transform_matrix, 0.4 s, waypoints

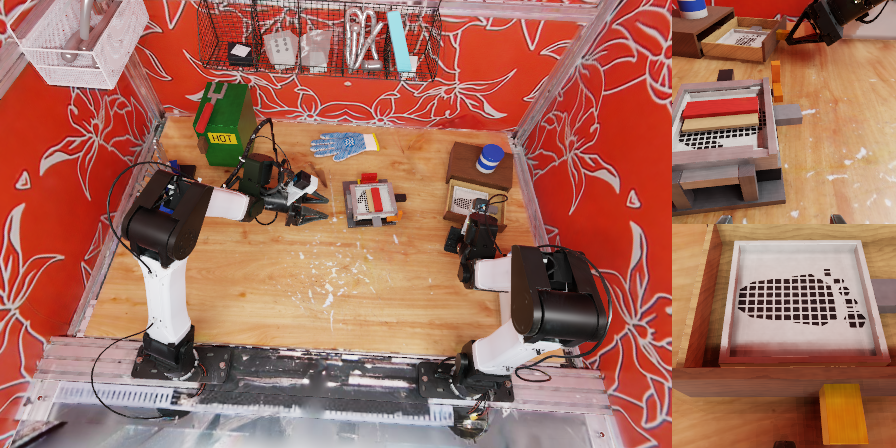R 368 -341 33, 78 -17 -60, -21 -98 0, 0. L 372 28 91, 4 -97 -26, -100 -4 0, 43. Camera -118 -13 857, 50 1 -86, 6 -100 2
right matrix: 0.589 -0.207 0.781 0.368 -0.120 -0.978 -0.168 -0.341 0.799 0.005 -0.601 0.033; gripper: 0.000
left matrix: 0.005 -0.999 0.038 0.372 -0.256 -0.038 -0.966 0.028 0.967 -0.005 -0.256 0.091; gripper: 0.043

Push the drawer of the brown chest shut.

right matrix: 0.593 -0.209 0.778 0.389 -0.117 -0.978 -0.173 -0.346 0.797 0.011 -0.604 0.030
left matrix: 0.003 -0.999 0.039 0.372 -0.255 -0.039 -0.966 0.028 0.967 -0.007 -0.255 0.091; gripper: 0.044
